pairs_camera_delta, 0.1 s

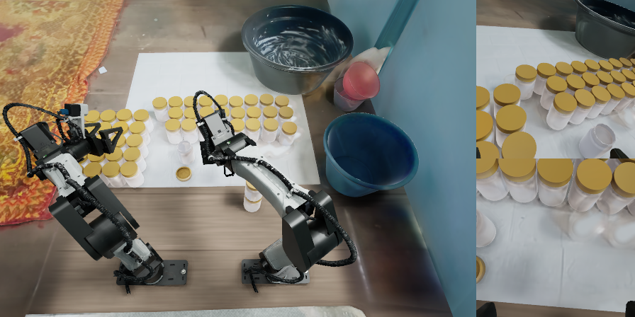R -41 -29 865, -4 -9 99, 99 -13 3, 87. L -385 -89 829, 43 -57 70, 90 20 -39, 87. Camera 891, 3 -55 -83

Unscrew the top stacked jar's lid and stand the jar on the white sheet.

R: position x=+66 y=+40 z=-60 rotation rx=-18.6 ry=+1.0 rz=+3.0 grip=+1 | L: position x=+0 y=+0 z=+0 rotation rx=+0.1 ry=+0.1 rz=-0.1 grip=+1
